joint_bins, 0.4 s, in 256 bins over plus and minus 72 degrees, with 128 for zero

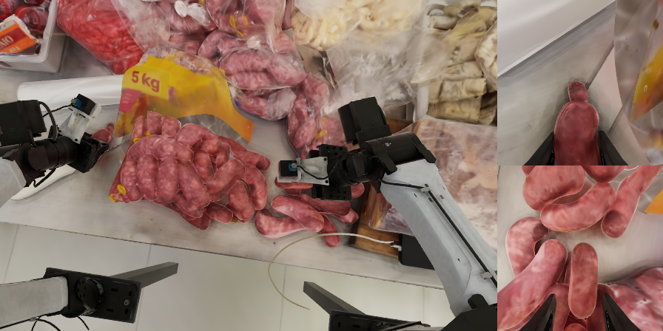R joints 22 103 75 -56 -26 -76, 296 -110 90, -7 45 -89, 99 16 0, 47. L joints 19 92 44 -19 18 34, 328 365 24, 45 -17 -88, -34 -94 1, 41. Camera 155 -7 777, 22 3 -98, 14 -99 1

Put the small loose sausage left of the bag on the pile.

122 76 91 127 128 153 154 128 128 128 128 128 128 91
